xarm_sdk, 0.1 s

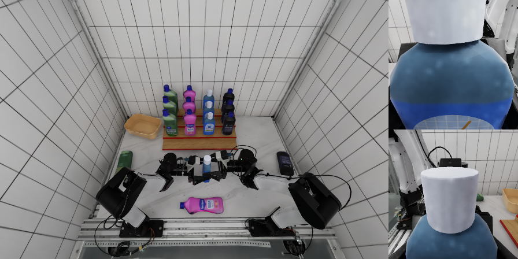R 216 3 223, -1 100 0, 100 1 -1, 71. L 214 -5 187, 1 -100 -2, -100 -1 -1, 77. Camera -120 54 889, 64 0 -76, 0 -100 -1
right.set_servo_cartesian([216.3, 3.0, 223.4, -109.7, -89.4, 20.0])
right.set_gripper_position(660)
left.set_servo_cartesian([214.4, -4.9, 187.4, -156.4, -88.9, -112.8])
left.set_gripper_position(712)

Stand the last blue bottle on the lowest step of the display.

right.set_servo_cartesian([217.3, 2.1, 225.3, -45.9, -89.7, -44.6])
right.set_gripper_position(520)
left.set_servo_cartesian([218.0, -8.0, 186.4, -139.7, -88.8, -129.5])
left.set_gripper_position(526)
